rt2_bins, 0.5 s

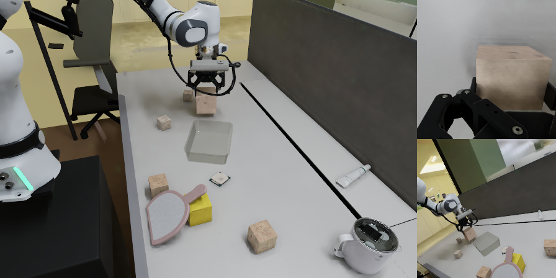R 583 299 88, 0 1 -100, -96 29 1, 81. Camera 283 -641 607, 25 76 -60, 95 -31 1

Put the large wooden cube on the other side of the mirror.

0 128 128 128 128 128 128 136
